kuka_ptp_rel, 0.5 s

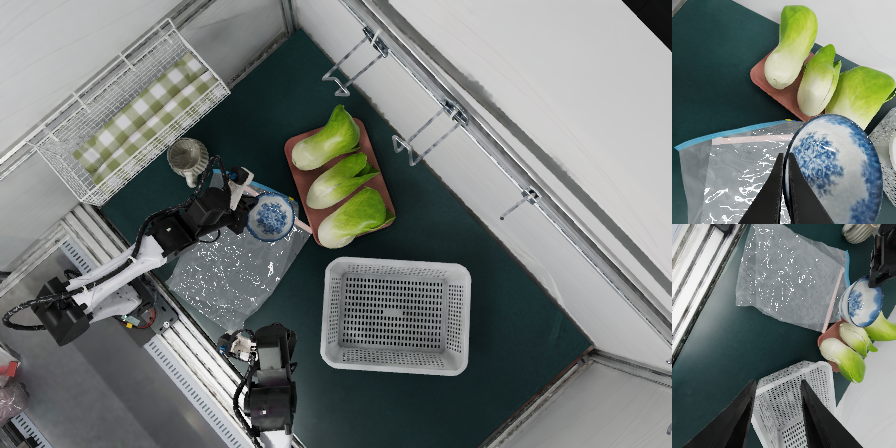R joints 52 98 104 -74 -6 -69, 223 6 242, 14 36 -92, 83 47 31, 47. L joints -2 79 52 -20 4 -21, 379 278 148, 68 -10 -73, 18 -94 30, 6. Camera 420 9 1398, 6 8 -100, 74 -67 -1

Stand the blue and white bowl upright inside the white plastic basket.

R: GRIP(46.6)
L: PTP_REL {A1 -7.15, A2 -1.24, A3 0.56, A4 -3.55, A5 4.25, A6 4.68}
L: GRIP(0.0)
